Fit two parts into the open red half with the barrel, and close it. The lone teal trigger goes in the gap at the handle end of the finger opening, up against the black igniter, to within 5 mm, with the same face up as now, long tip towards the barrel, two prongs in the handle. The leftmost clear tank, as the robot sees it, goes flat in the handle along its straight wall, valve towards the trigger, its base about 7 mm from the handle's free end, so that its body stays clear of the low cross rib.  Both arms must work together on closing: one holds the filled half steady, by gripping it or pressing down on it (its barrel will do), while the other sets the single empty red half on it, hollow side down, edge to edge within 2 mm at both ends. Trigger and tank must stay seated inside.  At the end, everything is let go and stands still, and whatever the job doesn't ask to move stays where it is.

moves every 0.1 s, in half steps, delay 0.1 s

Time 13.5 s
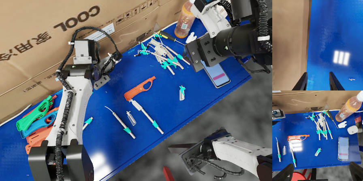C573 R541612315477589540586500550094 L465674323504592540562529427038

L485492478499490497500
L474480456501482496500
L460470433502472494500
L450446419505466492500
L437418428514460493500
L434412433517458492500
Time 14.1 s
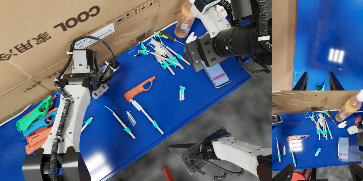C573 R541612315477589540586500550094 L462676313503593536568524431038

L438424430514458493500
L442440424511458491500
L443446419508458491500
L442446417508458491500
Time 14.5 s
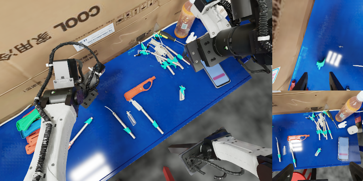C573 R541612315477589540586500550094 L454667303499591541580525445038

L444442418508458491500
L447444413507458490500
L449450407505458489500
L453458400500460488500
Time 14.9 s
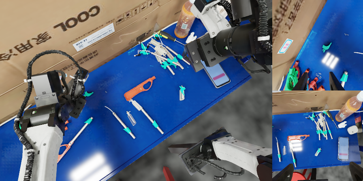C573 R541612315477589540586500550094 L446659294494589545589525462038

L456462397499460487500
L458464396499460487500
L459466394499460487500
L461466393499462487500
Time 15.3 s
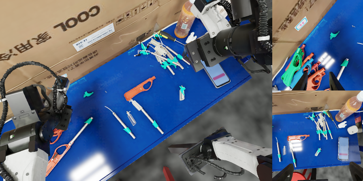C573 R541612315477589540586500550094 L438652283490588546595522479038

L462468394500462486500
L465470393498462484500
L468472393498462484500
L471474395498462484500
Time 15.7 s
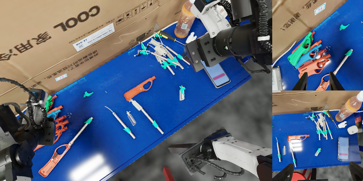C573 R541612315477589540586500550094 L428645269485587546598518499038

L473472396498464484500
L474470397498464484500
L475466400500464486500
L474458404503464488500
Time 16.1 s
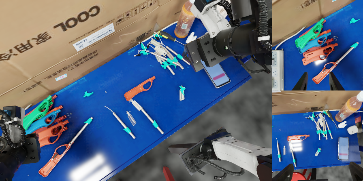C573 R541612315477589540586500550094 L421642258482588543598513514038

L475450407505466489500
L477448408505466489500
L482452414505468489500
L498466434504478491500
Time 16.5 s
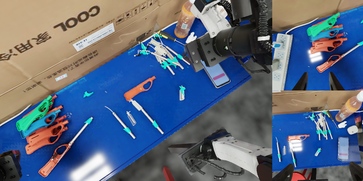C573 R541612315477589540586500550094 L413636246478589541594508533038

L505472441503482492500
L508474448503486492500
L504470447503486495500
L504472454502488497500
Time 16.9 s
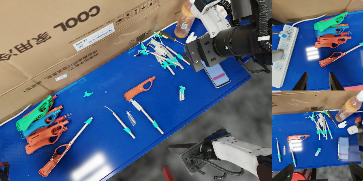C573 R541612315477589540586500550094 L410633238478589540590504542038

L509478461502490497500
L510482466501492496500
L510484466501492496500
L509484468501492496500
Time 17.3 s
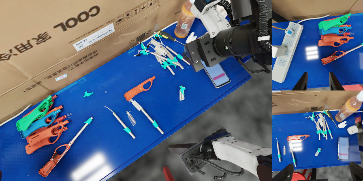C573 R541612315477589540586500550094 L408630234476589540588503547038

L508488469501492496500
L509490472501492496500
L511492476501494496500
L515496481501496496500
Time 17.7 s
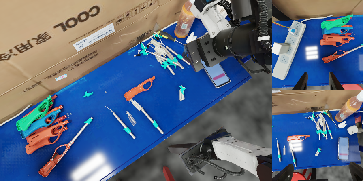C573 R541612315477589540586500550094 L407628232475588540587502550038

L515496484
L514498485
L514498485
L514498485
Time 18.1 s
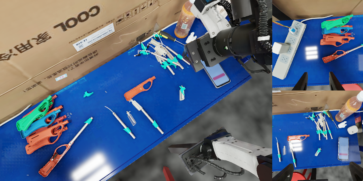C573 R541612315477589540586500550094 L407628231476588540587501550038

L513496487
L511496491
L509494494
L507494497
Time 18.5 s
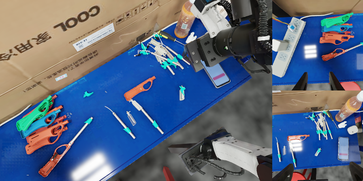C573 R541612315477589540586500550094 L408628230477589539586500551038

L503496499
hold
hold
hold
